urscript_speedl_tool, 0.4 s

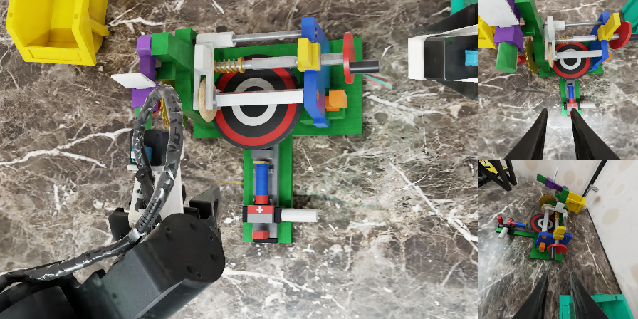R 9 527 137, -86 48 16, 2 -30 95, 33. L -225 534 3, 2 85 53, 100 3 -7, 35. Camera 692, -31 95 8, 95 32 0

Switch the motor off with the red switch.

speedl(in_tool([0.003, 0.003, -0.003, 0.00, 0.00, 0.01]), a=5) # right
rq_move(161) # right
speedl(in_tool([-0.121, 0.046, 0.036, 0.01, -0.07, -0.04]), a=5) # left
rq_move(157) # left
